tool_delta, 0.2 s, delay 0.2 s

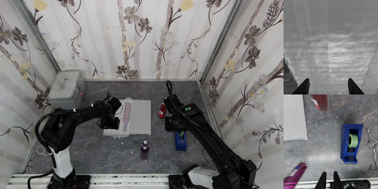R 166 696 347, 1 97 24, 100 0 -5, 14. L -182 859 426, 3 100 3, 100 -3 -6, 64. Camera 883, 1 77 63, 100 -1 0

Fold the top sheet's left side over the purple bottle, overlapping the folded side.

R500500500500500500499 L511480464504515498501
